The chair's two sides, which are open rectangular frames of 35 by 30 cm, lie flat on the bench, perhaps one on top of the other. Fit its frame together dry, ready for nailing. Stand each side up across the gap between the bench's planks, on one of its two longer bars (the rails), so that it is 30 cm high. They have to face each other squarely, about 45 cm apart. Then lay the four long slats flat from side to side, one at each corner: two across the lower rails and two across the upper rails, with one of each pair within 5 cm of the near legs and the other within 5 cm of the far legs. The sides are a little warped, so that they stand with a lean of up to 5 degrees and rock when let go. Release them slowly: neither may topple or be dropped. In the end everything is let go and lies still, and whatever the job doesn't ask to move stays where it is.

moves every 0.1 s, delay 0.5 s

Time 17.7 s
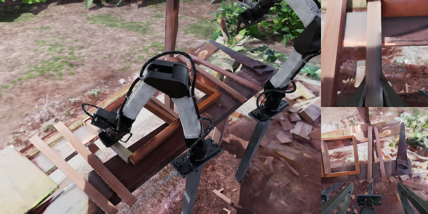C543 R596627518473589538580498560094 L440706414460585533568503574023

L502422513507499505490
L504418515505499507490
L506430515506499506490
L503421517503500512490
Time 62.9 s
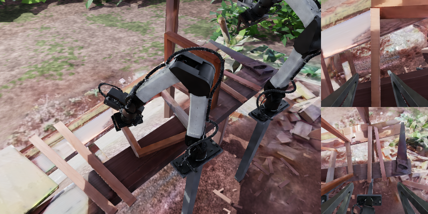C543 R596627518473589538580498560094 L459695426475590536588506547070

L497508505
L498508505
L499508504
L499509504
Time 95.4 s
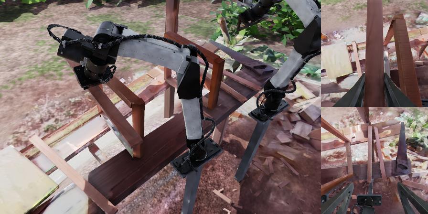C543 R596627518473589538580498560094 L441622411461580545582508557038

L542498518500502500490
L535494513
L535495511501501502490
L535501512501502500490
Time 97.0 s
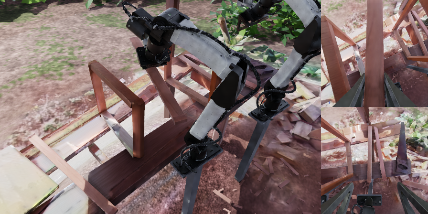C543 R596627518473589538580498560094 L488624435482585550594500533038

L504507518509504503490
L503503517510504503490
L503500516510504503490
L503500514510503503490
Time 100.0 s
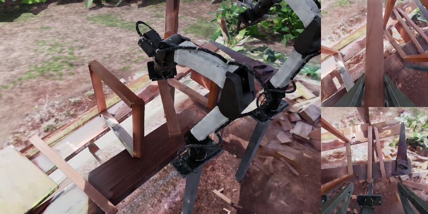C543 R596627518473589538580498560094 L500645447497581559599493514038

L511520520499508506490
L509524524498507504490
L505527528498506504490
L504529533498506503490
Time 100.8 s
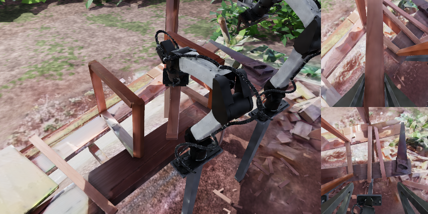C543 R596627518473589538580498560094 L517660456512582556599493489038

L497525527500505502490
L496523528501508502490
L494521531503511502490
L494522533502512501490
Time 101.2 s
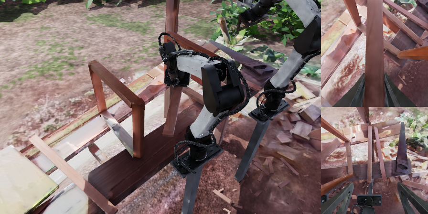C543 R596627518473589538580498560094 L520668464517582554598492481038

L487516535503516503490
L481507536504520504490
L473502532505524506490
L467503522502526506490
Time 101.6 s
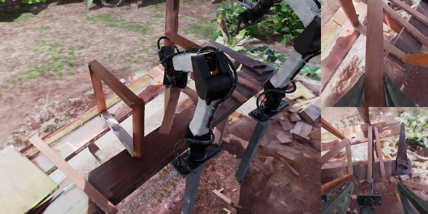C543 R596627518473589538580498560094 L519677471520583552597491477038

L465505505499528505490
L465507495497529503490
L466511487497528501490
L468514483497526500490
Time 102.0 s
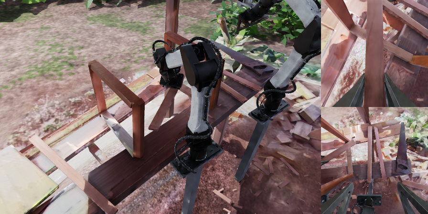C543 R596627518473589538580498560094 L517684479526584548594490467038

L473519483497523498490
L476522486497521497490
L482527493497516496490
L488529498497512495490
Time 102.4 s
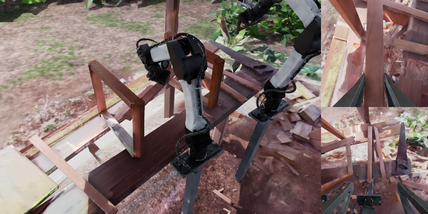C543 R596627518473589538580498560094 L501684488530583546584500445038

L495526498496509495490
L498522499496506495490
L498519498496504495490
L498517498496503495490
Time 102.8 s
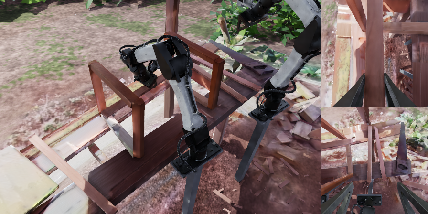C543 R596627518473589538580498560094 L488689488535584542573504432038

L499517497496503495490
L500514495496502495490
L502513493496502495490
L502513493496502495490
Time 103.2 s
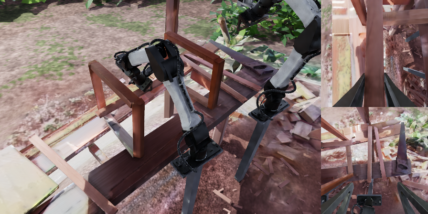C543 R596627518473589538580498560094 L483696490537584540568505427038

L501515494496502495490
L501517495496502495490
L501515494496502495490
L502512494497502496490
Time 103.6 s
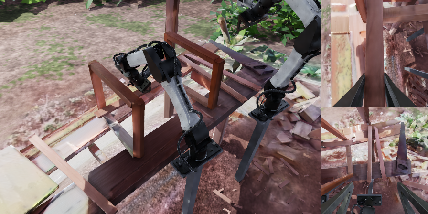C543 R596627518473589538580498560094 L482699492537584540567505426038

L502508494497502496490
L502507494498502496490
L502507494498501496490
L502507494497501496490
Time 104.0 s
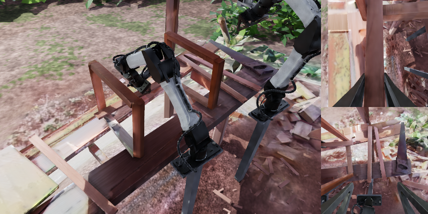C543 R596627518473589538580498560094 L482701492538584539567503426038

L502506494497501497490
L503504494497501497490
L505502494497501497490
L504500495498501498490
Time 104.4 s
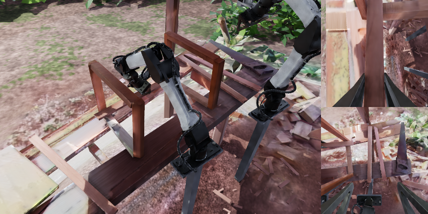C543 R596627518473589538580498560094 L482702492539584538567503426038

L503500497
L501500498
hold
hold
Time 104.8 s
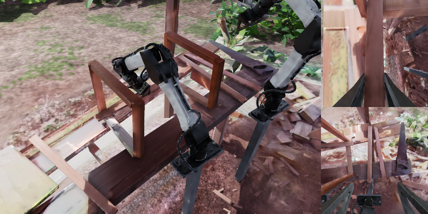C543 R596627518473589538580498560094 L481703492540583538566501425038

hold
hold
L500500501500500500523
L500500501500500500523
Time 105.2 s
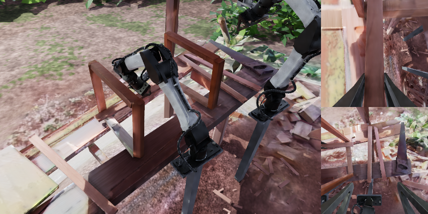C543 R596627518473589538580498560094 L482704491542583536566499425038

L500500501500499500521
hold
L500502499
L500502499
L500502499
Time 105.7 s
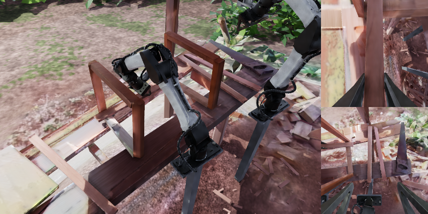C543 R596627518473589538580498560094 L482703491542583536566499425049

L500502499
L500502499
L500502499
L500502499
L500502499
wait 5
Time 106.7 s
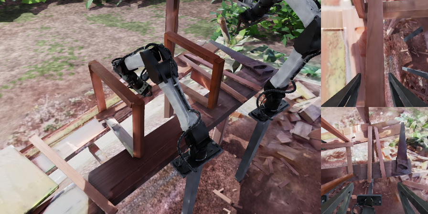C543 R596627518473589538580498560094 L482703491542583536566499425059

hold
hold
hold
R494513505501500501468 L500491500
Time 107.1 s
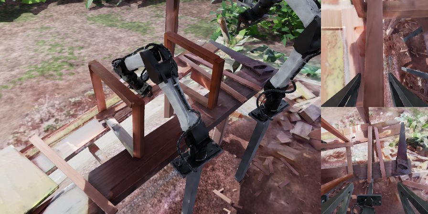C543 R596627518473589538580498560094 L482704490543583536566499425059

R487525510503500502468 L500482500
R486527512503500503483 L500479500
R482525516507501505500 L499467499
R480521520510502506500 L499455499
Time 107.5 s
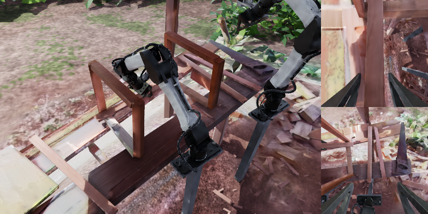C543 R596627518473589538580498560094 L482704491542583536566499425059

R478526521511502507500 L498445499501499502500
R482516519510502506500 L498450498
R482516520511502506500 L498444494501496502500
R481516522512502507500 L497442489500494502500
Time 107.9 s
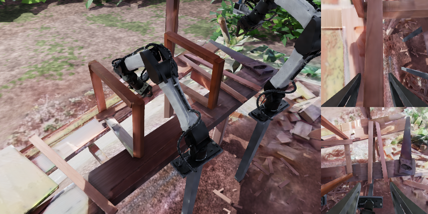C543 R594635519474590534580500561063 L482704490543583536566498425059

R479525521511502507500 L497437486500492501500
R484518519510503506500 L496443488500493502500
R482516521511503506500 L496443486501491502500
R481518522511503507500 L497445482500489502500
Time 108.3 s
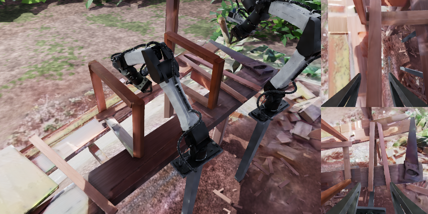C543 R589647522470588537579501561063 L482695491542583536567498426059

R479527522511503506500 L497443478499487502500
R483523519509503505500 L499452479499489502500
R481523521509503505500 L500455476498488501500
R481524522510503506500 L501458473498487500500
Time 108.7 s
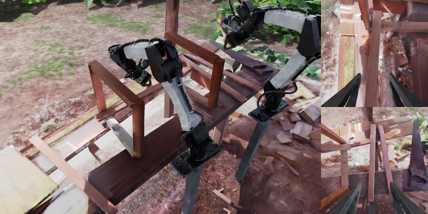C543 R584656525467585541579501561063 L481683488540583539572498430059

R479530522510503506500 L499455469498485500500
R483524519508503505500 L500460473498487501500
R483520519509503506500 L500458473499486501500
R482519520511503507500 L501459471499485501500
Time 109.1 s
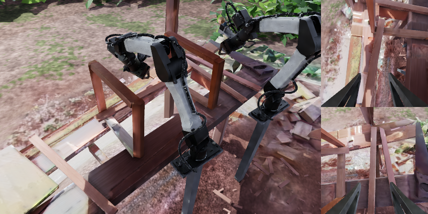C543 R579666528464581546579501561063 L479669485533583545579502439059

R481526519510503507500 L500458467499483500500
R485520515508503505500 L500464472499487501500
R485515516509503506500 L501464471500486501500
R485512517510503507500 L501464470500485501500
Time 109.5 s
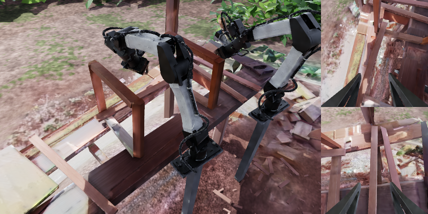C543 R575676531462579548579501561063 L477660479528583549586501449059

R484519516510502507500 L499460466500483502500
R489515511507502505500 L498457462501481502500
R492504509507502504500 L499457461501481503500
R494493509507503504500 L499460462501481503500
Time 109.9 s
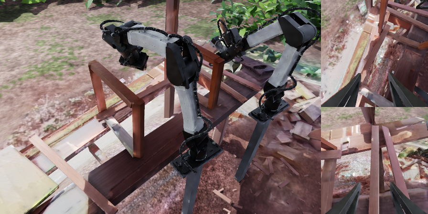C543 R571686534460575552580501560063 L475649471519582553593502463059

R496493508505503503500 L498462462501481503500
R498497505503503502500 L496463460502480503500
R499499503502502501500 L496465463502482503500
R500500502 L495465461503481504500
